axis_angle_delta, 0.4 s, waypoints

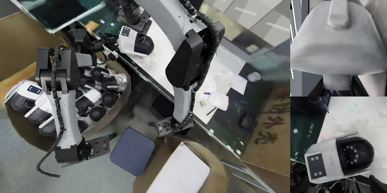R 477 -123 188, 41 -24 -88, -62 -78 -8, 93. L 539 -37 65, 19 -98 1, -3 -1 -100, 40. Camera 56 -6 558, 23 -18 -96, -26 -96 12

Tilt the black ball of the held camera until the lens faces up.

right position: -0.9 -0.6 -1.2; rotation: -0.78 0.50 0.36 19.3; gripper: 9.3
left position: -0.8 -0.2 -1.9; rotation: 0.53 0.84 -0.15 3.4; gripper: 2.5
